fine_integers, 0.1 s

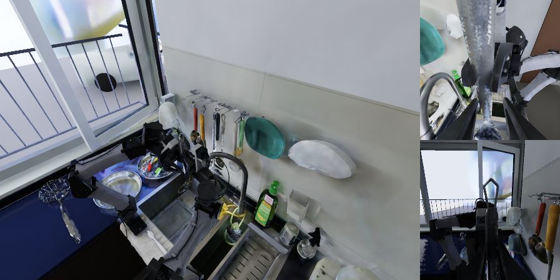R 213 -12 500, 4 96 28, 100 -4 0, 18. L 206 -11 440, 12 -98 -15, -99 -12 1, 45. Camera -95 -428 984, 57 52 -63, 67 -74 -1
21293,-1233,50025,-10222,-9816,-13600,1808,20643,-1103,43956,14143,-12453,12114,4474

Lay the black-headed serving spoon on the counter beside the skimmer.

21313,-1239,50043,-10227,-9794,-13604,0,21263,-1008,44068,14398,-12253,12315,4378
